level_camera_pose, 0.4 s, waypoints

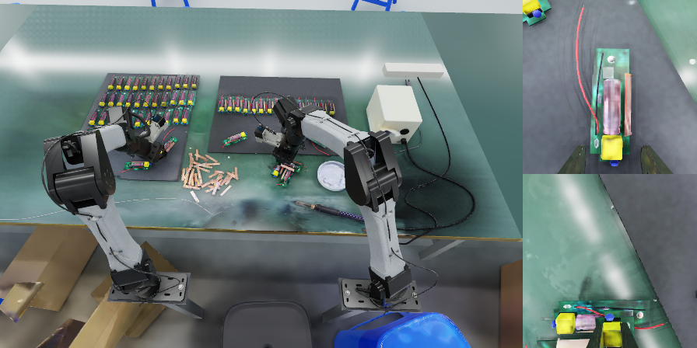R 64 795 540, -23 97 12, 45 -1 89, 14. L -351 809 578, 24 87 43, 88 0 -48, 42. Camera 836, 0 86 52, 100 0 0
R516699385477597512545499589014 L412702394524587543588500452042

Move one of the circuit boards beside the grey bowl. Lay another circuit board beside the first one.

R516699385477596513545499589006 L412702395524587544588500452042
